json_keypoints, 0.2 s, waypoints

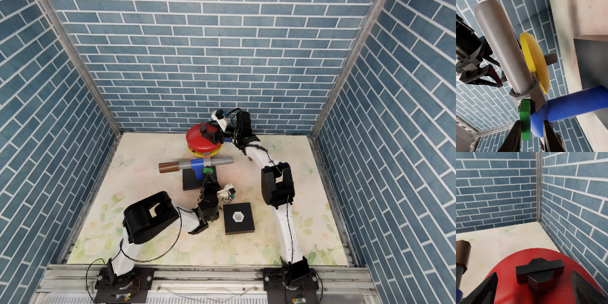R 567 26 222, 27 96 -11, 96 -27 0, 77. L 373 16 127, 99 14 -1, -5 33 -94, 22. Camera -108 -59 899, 63 -1 -78, 0 -100 2
{"right": {"points": [534.6, -89.2, 235.2, 520.0, 38.8, 222.4, 613.6, 12.6, 222.2]}, "left": {"points": [254.1, -1.1, 127.6, 371.8, 22.8, 106.7, 374.1, 8.8, 146.5]}}

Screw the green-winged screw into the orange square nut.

{"right": {"points": [521.5, -118.8, 257.8, 515.2, 9.9, 245.7, 606.2, -22.6, 240.0]}, "left": {"points": [223.2, 18.0, 144.9, 340.3, 40.3, 119.2, 343.5, 29.7, 160.7]}}
